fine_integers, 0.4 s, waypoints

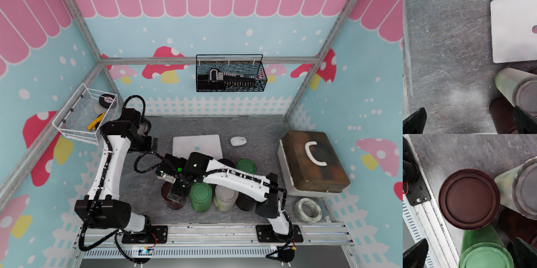R 144 138 201, 10 29 -95, 95 -32 0, 99. L 305 305 246, 32 0 -95, 0 -100 0, 99. Camera -115 47 878, 63 0 -78, -1 -100 0
14364,13791,20059,-23807,-17154,-3822,9852,30516,30550,24633,30981,82,5051,9910

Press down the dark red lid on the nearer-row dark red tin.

13779,12084,20470,-23946,-17248,-3514,9979,30520,30541,24639,30981,82,5050,9980
